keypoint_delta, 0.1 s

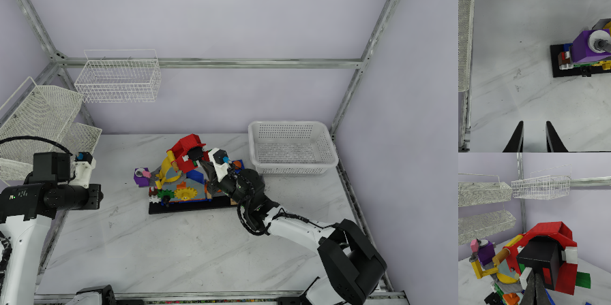R -71 612 474, -74 -1 68, 68 0 74, 0. L -370 623 363, 0 85 52, 100 -1 2, 21. Camera 891, 1 76 65, 100 -1 0

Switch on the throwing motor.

R499501499503502504503503504 L500500500496500500505500500
